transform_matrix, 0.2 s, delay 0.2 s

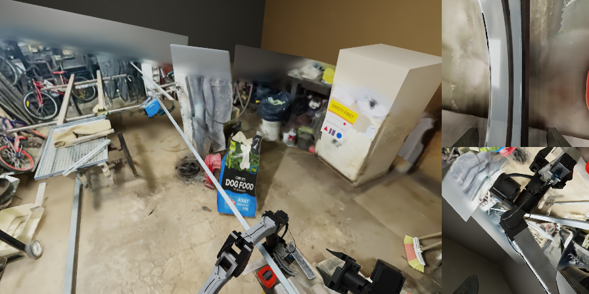R 463 8 298, 26 86 -44, -78 -8 -62, 67. L 499 182 6, 0 -32 -95, -99 14 -4, 59. Camera -32 -7 1067, 54 57 -62, 73 -69 0
right matrix: 0.563 -0.784 0.260 0.463 -0.504 -0.077 0.860 0.008 -0.654 -0.616 -0.439 0.298; gripper: 0.067
left matrix: -0.146 -0.989 -0.004 0.499 -0.936 0.140 -0.324 0.182 0.321 -0.043 -0.946 0.006; gripper: 0.059

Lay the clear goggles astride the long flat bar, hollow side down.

right matrix: 0.564 -0.784 0.260 0.463 -0.505 -0.079 0.860 0.008 -0.653 -0.616 -0.440 0.298; gripper: 0.066
left matrix: -0.150 -0.989 0.000 0.499 -0.934 0.142 -0.327 0.182 0.323 -0.050 -0.945 0.008; gripper: 0.025
